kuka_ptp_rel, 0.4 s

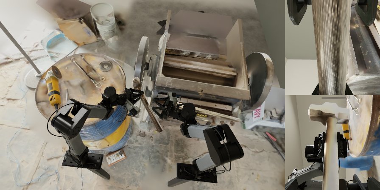R joints 23 90 26 63 -48 90, 290 -51 184, 33 94 -2, -2 -2 -100, 92. L joints -25 100 38 58 41 90, 348 26 184, 41 -91 -4, -6 2 -100, 27. Camera -148 -12 988, 52 3 -85, 10 -99 2

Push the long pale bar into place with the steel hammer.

R: PTP_REL {A1 0.06, A2 0.00, A3 -0.06, A4 0.08, A5 0.01, A6 -0.03}
L: PTP_REL {A1 -0.08, A2 0.28, A3 0.01, A4 0.33, A5 -0.20, A6 -0.12}
L: GRIP(0.0)
